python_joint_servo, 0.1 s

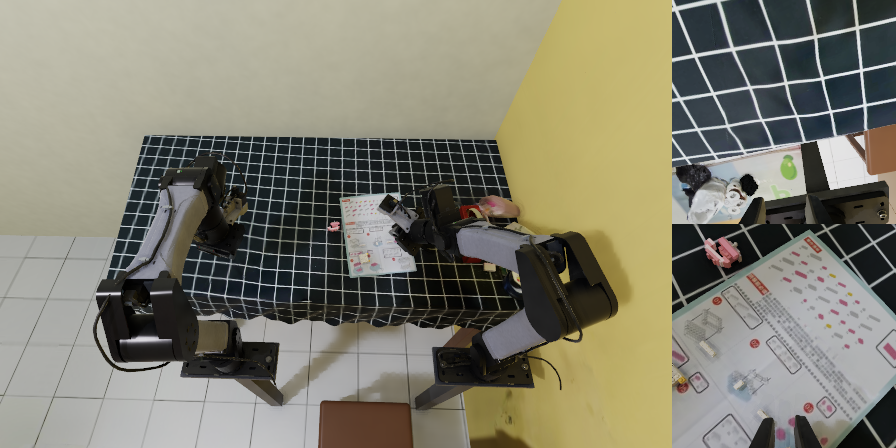R joints 22 87 39 -3 -17 -33, 316 -97 57, 45 49 -75, 83 -54 14, 13. L joints 3 74 63 -78 1 18, 201 292 137, -1 0 -100, -25 -97 0, 25. Camera -174 30 879, 52 2 -85, 3 -100 -1
right.servo_j([0.378, 1.514, 0.685, -0.060, -0.291, -0.571])
right.gripper.move(0.013)
left.servo_j([0.045, 1.299, 1.096, -1.362, 0.012, 0.307])
left.gripper.move(0.025)

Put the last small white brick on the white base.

right.servo_j([0.337, 1.604, 0.863, -0.363, -0.446, -0.883])
right.gripper.move(0.014)
left.gripper.move(0.026)
